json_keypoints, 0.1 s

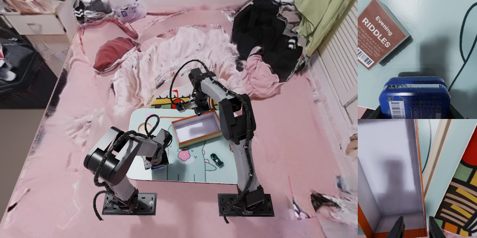R 428 -58 119, 2 5 -100, 98 20 3, 31. L 188 142 42, 8 6 -100, 26 -96 -3, 65. Camera -112 13 995, 49 2 -87, 1 -100 -2
{"right": {"points": [425.6, -64.1, 238.4, 402.6, -62.8, 117.9, 452.4, -52.6, 119.3]}, "left": {"points": [178.2, 135.6, 161.4, 199.0, 101.5, 40.6, 176.9, 183.1, 43.4]}}

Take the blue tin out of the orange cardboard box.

{"right": {"points": [429.9, -54.0, 226.6, 402.2, -57.9, 107.3, 450.4, -44.3, 106.2]}, "left": {"points": [180.1, 133.5, 163.6, 201.5, 101.7, 43.3, 181.0, 177.5, 45.3]}}
